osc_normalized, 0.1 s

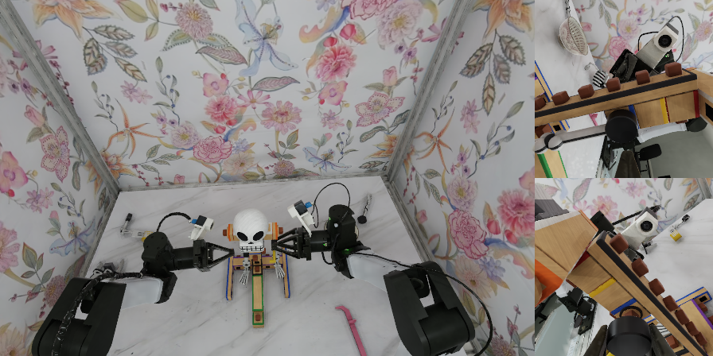R 337 -61 195, 4 100 -7, 78 -8 -63, 32. L 328 67 181, 6 -100 0, -26 -1 97, 0. Camera -60 -28 866, 70 -3 -72, -6 -100 -2

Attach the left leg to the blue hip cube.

[0.002, -0.001, 0.001, -0.005, 0.005, -0.002, 1.00, -0.003, 0.000, -0.002, 0.000, 0.000, 0.000, 1.00]
